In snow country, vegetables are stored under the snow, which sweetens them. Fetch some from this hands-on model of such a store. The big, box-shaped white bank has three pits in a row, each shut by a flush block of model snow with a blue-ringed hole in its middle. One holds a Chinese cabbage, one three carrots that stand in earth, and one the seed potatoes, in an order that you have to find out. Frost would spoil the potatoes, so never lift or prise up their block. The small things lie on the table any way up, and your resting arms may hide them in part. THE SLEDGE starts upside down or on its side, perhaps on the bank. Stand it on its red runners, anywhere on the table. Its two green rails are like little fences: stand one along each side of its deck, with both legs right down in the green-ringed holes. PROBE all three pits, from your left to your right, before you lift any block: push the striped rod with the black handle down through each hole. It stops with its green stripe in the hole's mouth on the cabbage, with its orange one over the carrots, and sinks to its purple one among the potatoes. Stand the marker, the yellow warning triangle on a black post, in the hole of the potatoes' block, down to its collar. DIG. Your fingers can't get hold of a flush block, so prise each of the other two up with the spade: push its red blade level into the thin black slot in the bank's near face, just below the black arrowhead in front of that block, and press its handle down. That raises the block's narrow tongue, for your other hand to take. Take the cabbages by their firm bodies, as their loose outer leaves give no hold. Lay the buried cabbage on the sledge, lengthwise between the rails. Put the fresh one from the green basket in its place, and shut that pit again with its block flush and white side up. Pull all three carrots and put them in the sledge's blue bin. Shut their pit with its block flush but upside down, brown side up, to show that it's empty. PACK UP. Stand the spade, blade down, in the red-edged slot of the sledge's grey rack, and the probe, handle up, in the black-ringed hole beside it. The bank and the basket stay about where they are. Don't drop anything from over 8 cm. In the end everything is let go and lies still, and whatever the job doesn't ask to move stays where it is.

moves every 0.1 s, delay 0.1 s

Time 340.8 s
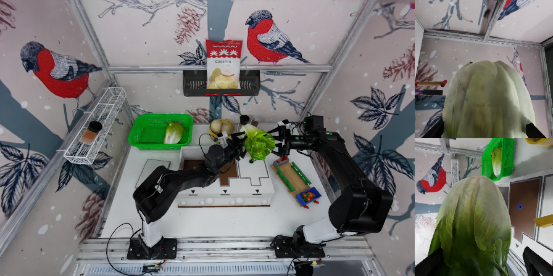C550 R559646365407528524529596501092 L545650372578482561477403501072

L499499499504499494490
L499496497504499495490
L500498497504499496490
L500500497503500497490
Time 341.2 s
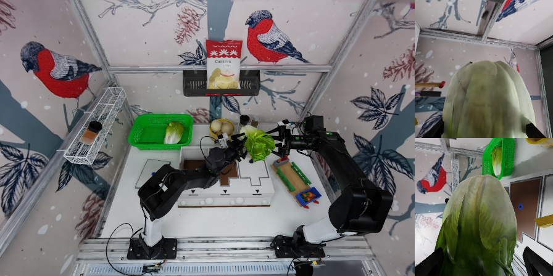C550 R559646365407528524529596501092 L545649372576479561473404500072

L501502497502500498490
L501503498
L502503499
L501502500
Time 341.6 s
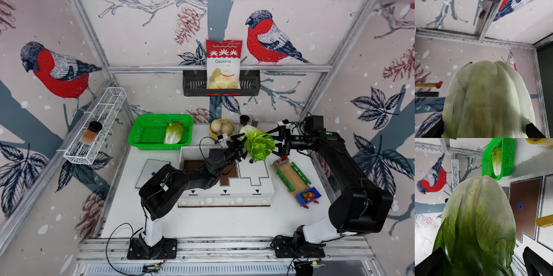C550 R559646365407528524529596501092 L545649372576477561472404498072

hold
hold
hold
hold
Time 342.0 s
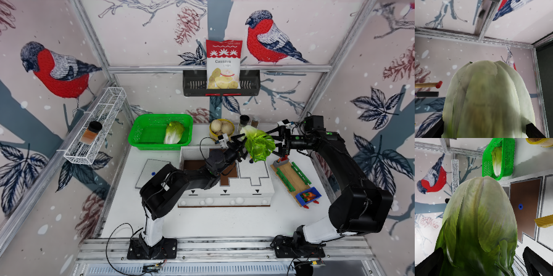C550 R559646365407528524529596502092 L545649372576476561471404498072

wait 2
R493500506501501500500
R485501511501502500500
R480503511
R480509510499503499500
R484512511498504499500
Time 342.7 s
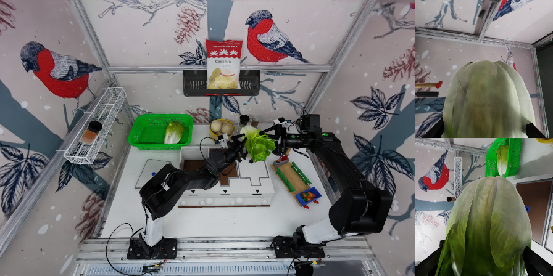C550 R553645366406526523527596505092 L545649372576476561471404498072

R487513511498504498500
R488513508498503498500
R488513506498502498500
R492512505498502499500
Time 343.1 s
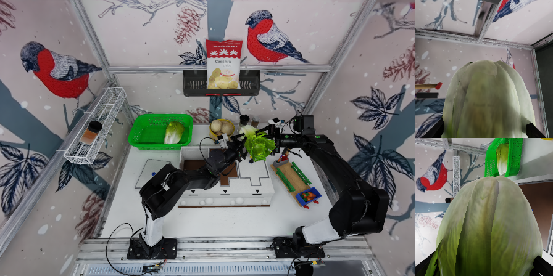C550 R548646367406526523528596504092 L545649372575476562471404498072

R497510505498503499500
R500509505498503499500
R501509505498503499500
R501509505499503498500
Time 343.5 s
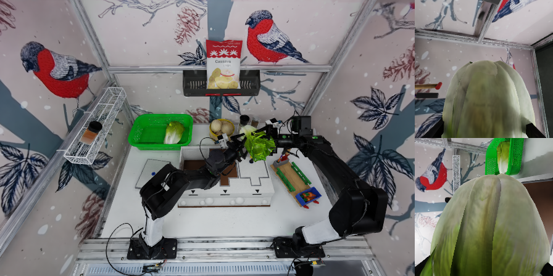C550 R546647367406526522527596504092 L545649372575476562471404498072

R501509505499503498500
R501508504499503498500
R501506503
R501504502499501499460
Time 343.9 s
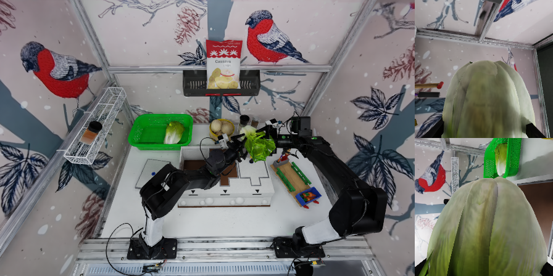C550 R547649368407527524529596503092 L545650372575477561472404498072

R501501501500501500460
R500500500500500500460
R500500500500500500460
R500500500500500500460
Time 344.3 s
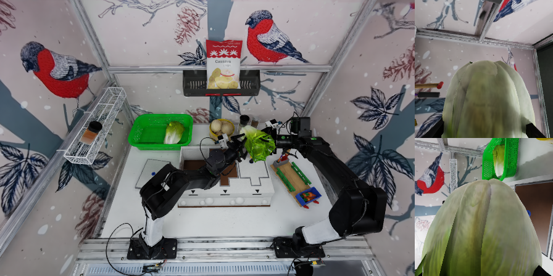C550 R547649368407528524529596502072 L545650372575477561471404498072

R500500499500500500460
hold
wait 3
L500499499501500499520
L500499499501500499520
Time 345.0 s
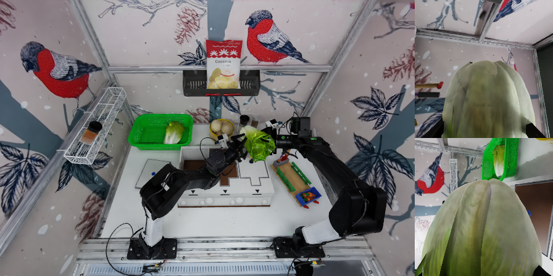C550 R547649368407528524529596502072 L545650372575477561472404498072

L500498499501500499517
R500498499
R500497500 L501502500
R500497500 L501503500
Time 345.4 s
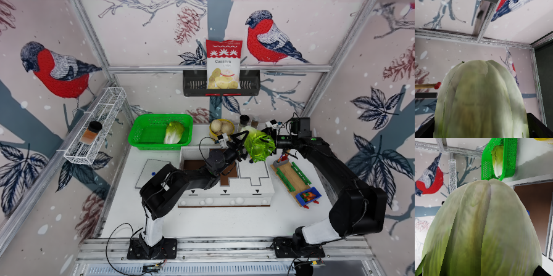C550 R547650368407528525530596501072 L544649372575475561470405497090

R500497500 L493503496
R500497500 L485503491501500500500
R500497500 L476514482500501504500
R500497500 L469516474501502508500
R510503492504499494490 L455521470502505521500
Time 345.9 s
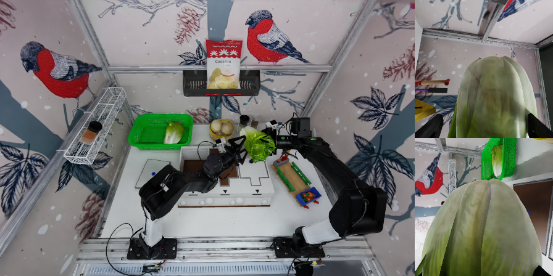C550 R547650368407529525530595500072 L541656368577479561474403500090

R521510485506499487490 L444527472502506532500
R538514475511499478490 L438525479503507539500
R552516469515499471490 L440526481503507542500
R563518465518498464490 L446532483502508543500
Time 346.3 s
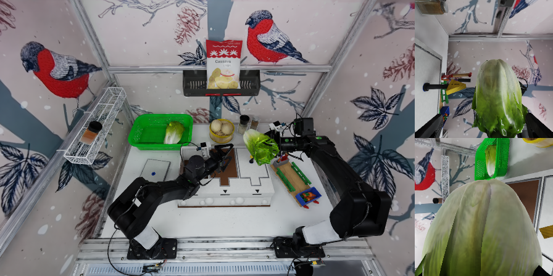C550 R553652364411537526540591507072 L523658361581498558500400496090

R567522463518495460490 L448542482499508544500
R571530464516493456490 L447544482498509545500
R574535466514491454490 L446537482498509544500
R576539472512491453490 L443526481501510543500
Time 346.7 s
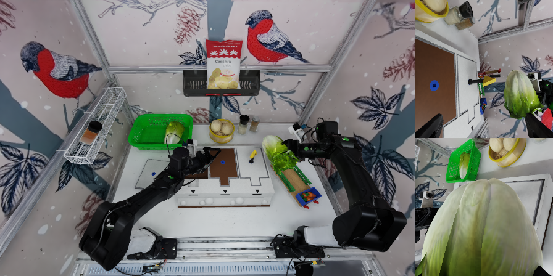C550 R578656356433563539574563524072 L503665359577531555543410491090

R578539477512490452490 L440523478502511543500
R577542488511492454490 L434523477501512546500
R577546497510493455490 L430522476501512547500
R563548512509495464490 L427518477500513548500
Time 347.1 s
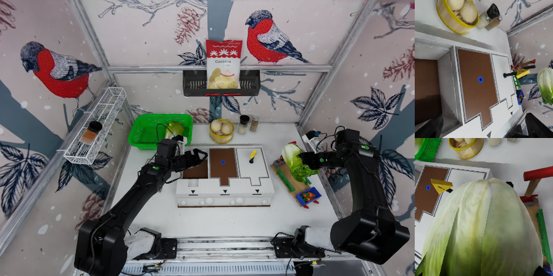C550 R598664352459579546590528533072 L487667358566554553570431484090

R551548523509497471490 L425517477500512548500
R531546524506497481490 L426514479499512547500
R518545521504498489490 L427515481498511545500
R510544514501499494490 L436513483496509539500
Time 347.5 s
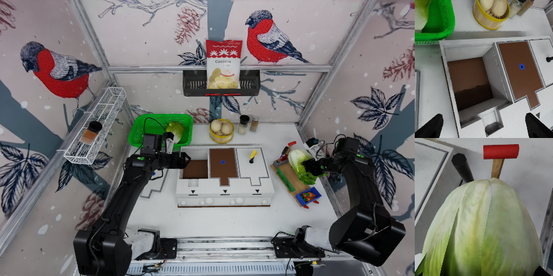C550 R611678355478583551593502537072 L466668356542574552591467474090

R505543507500500497490 L444510485496507534500
R504540504 L459505488496505524500
R503539502 L469502491497502517500
R503536502 L480501492497500510500
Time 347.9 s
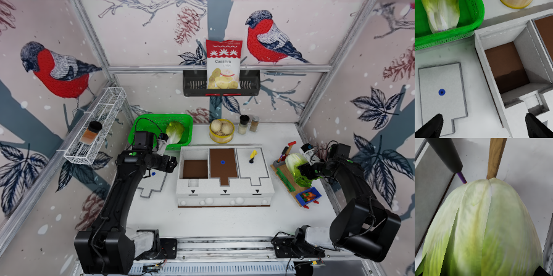C550 R612691357479583552593500537072 L450670354521584549594496467090

R503534501498500499490 L488500493497500506500
R503530501 L492499493497499504500
R502527500 L493499493497499502500
R500526496497500499490 L493499493497498502500
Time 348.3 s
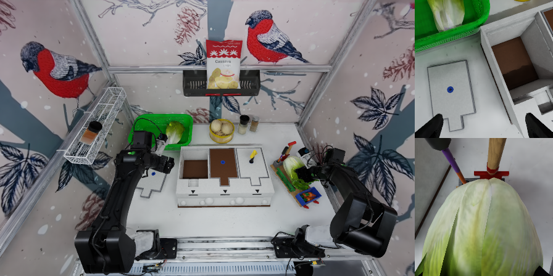C550 R612697358479583552593500538072 L449671354518585549594499466090

R500526494496500500490 L494499493497498502500
R500522495496500500490 L496499494498498501500
R500518495496500500490 L497500496
R500513496496501500490 L498500497
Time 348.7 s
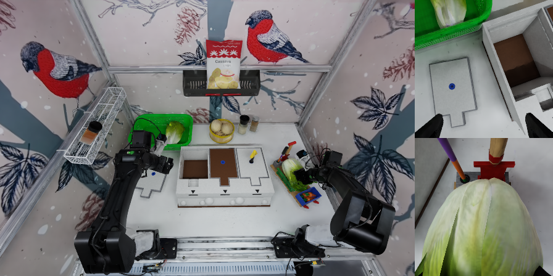C550 R612701357479583551593500538072 L448670353517587547594500467090

R500512495496501500490
R500512495496501500490
R500512495496500500490
R499511495496500500490
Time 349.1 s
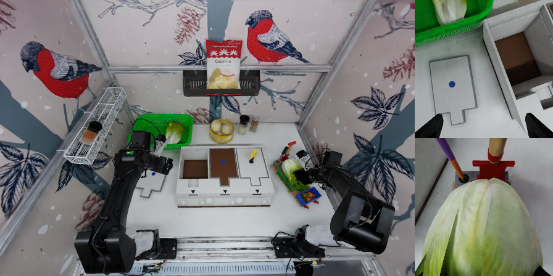C550 R612702357479583551593500538072 L447671352516587546595500468090

R499508496
R500504498
hold
hold
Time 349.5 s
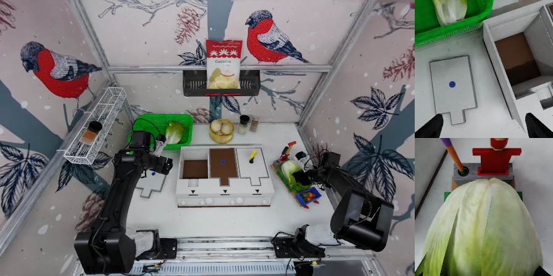C550 R612704356479585549593501537072 L447670352516587547595500468090

hold
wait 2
R500500500500500500514 L499501515501500500500
R500500500500500500514 L498502528502500500500
R498493495498500501513 L497507552
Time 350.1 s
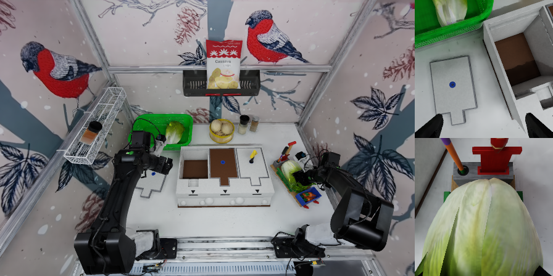C550 R612704356479585548593501537078 L447670353516587547595500468090

R496486491496500502500 L496512569502499501500
R495472491496500503500 L495516579
R495458494498500503500 L495518581503498501500
R495441498504501504500 L494517581503498501500
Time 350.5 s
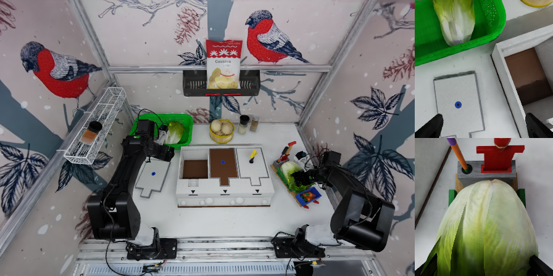C550 R611701355478586546593503537085 L446675373516587546595500468090

R493432499509502506500 L494518581503498500500
R490432498514502508500 L494519581504497500500
R488436498517502509500 L494521579504497500500
R491451496514502508500 L494521578506496499500
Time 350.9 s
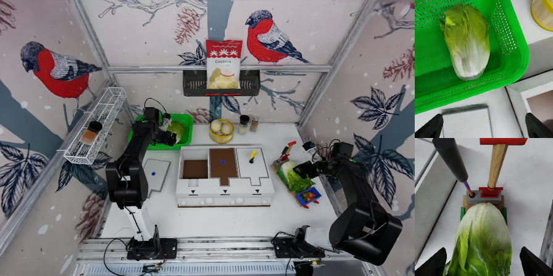C550 R611682357478580556593499538085 L444680398515586549595501470090

R493463497511502507500 L494519579507496499500
R495476498506501505500 L494515571510496499500
R496484498504501504500 L495512563511497498500
R497487498503501503500 L497520536506498499500
